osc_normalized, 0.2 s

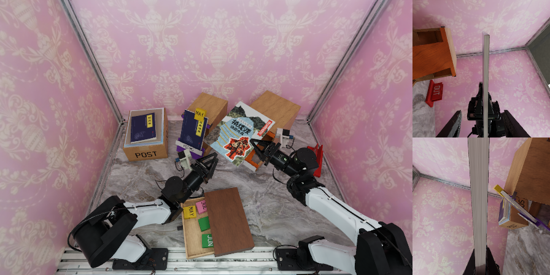R 338 -113 299, 66 75 6, 23 -12 -97, 6. L 288 31 264, 69 -68 24, -23 11 97, 49. Camera -122 61 885, 63 0 -77, 0 -100 0

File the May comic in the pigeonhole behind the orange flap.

[0.000, 0.000, 0.000, 0.000, 0.000, 0.000, 1.00, 0.026, -0.028, 0.009, 0.000, 0.000, 0.000, -0.07]
